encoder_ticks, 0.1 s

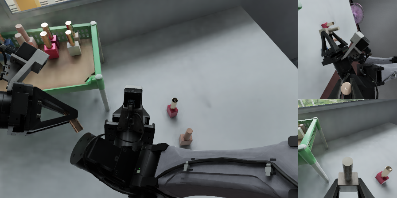R joints 70 108 64 -4 68 50, 283 22 140, 95 -9 -30, -11 -99 -5, 29. L joints -10 65 59 -55 58 -18, 210 131 258, 11 -88 -47, -21 -48 85, 14. Camera 24 13 627, 49 -5 -87, -6 -100 3
2843,3280,2775,1998,2818,2621,29,1935,2783,2719,1426,2713,1846,14

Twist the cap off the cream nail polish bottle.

2838,3453,2961,1604,2894,3007,0,1980,2742,2637,1475,2758,1780,0
